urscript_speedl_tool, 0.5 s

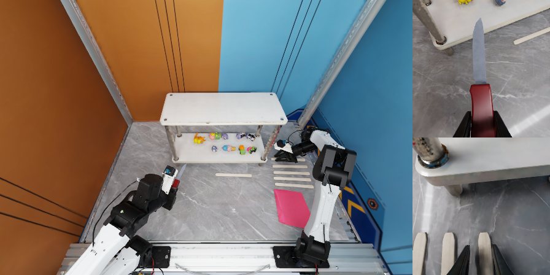R 390 774 499, -69 72 6, 10 2 99, 26. L -142 656 273, 30 71 63, 90 0 -44, 26. Camera 797, 0 77 64, 100 1 0

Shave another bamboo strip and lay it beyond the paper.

speedl(in_tool([0.019, -0.001, -0.022, 0.00, 0.00, 0.00]), a=5) # right
rq_move(185) # right
speedl(in_tool([0.000, 0.000, 0.000, 0.00, 0.00, 0.00]), a=5) # left
rq_move(255) # left
